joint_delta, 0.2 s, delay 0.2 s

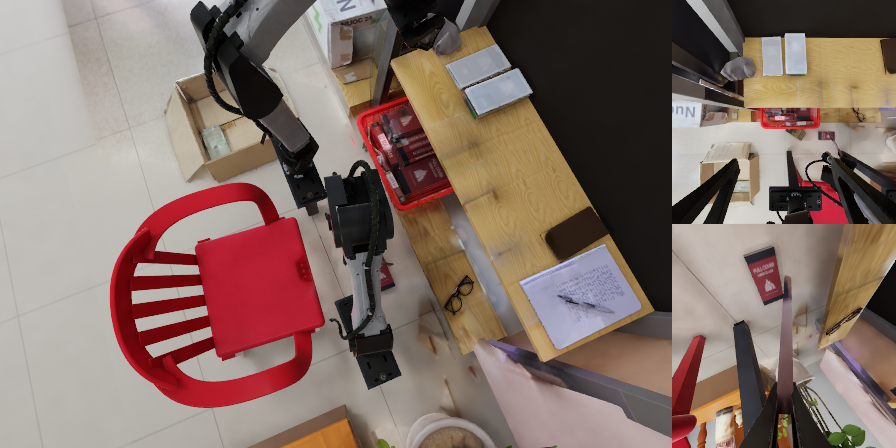R joints 78 138 50 -29 20 9, 94 -70 306, 24 -49 -84, 91 -18 37, 12. L joints 13 78 98 -83 6 11, 279 277 766, 47 -1 -88, 0 -100 1, 93. Camera -26 -98 1232, 8 19 -98, 93 -37 0

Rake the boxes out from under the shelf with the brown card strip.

R499496506506536508488
